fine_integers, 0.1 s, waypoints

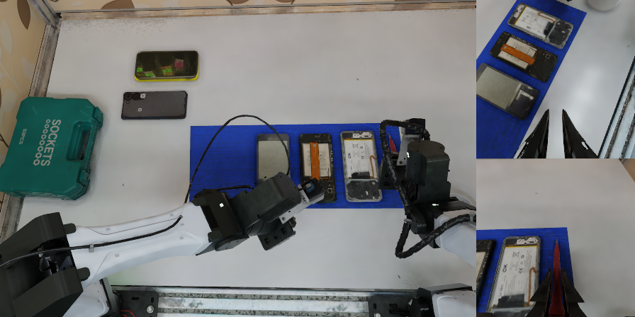R 320 -288 41, 73 -4 -68, -4 -100 2, 14. L 180 -50 77, 24 -48 -85, -89 -45 1, 21. Camera -1 -5 847, 36 7 -93, 2 -100 -6
31969,-28785,4054,28527,-388,12407,1448,17973,-4968,7678,23561,-14417,6749,2092

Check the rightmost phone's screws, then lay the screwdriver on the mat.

31959,-28386,3654,28522,-540,12701,930,17968,-4768,7278,23684,-14555,6525,1995
